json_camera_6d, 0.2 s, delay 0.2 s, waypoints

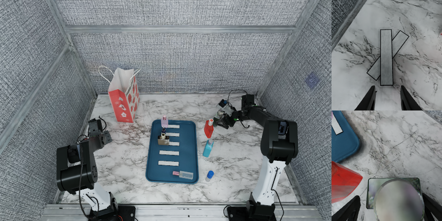R 321 46 1020, -57 14 81, 58 -62 52, 85. L -359 159 979, -26 10 96, 88 -37 28, 37. Camera 896, -1 -63 -78
{"right": {"position": [0.321, 0.046, 1.020], "rotation": [-0.581, -0.768, -0.270, 0.584, -0.625, 0.518], "gripper": 0.085}, "left": {"position": [-0.359, 0.159, 0.979], "rotation": [-0.388, -0.922, -0.005, 0.885, -0.374, 0.277], "gripper": 0.037}}

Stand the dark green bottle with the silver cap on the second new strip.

{"right": {"position": [0.315, 0.040, 1.032], "rotation": [-0.581, -0.766, -0.276, 0.594, -0.631, 0.499], "gripper": 0.085}, "left": {"position": [-0.359, 0.159, 0.979], "rotation": [-0.388, -0.922, -0.006, 0.886, -0.374, 0.275], "gripper": 0.036}}
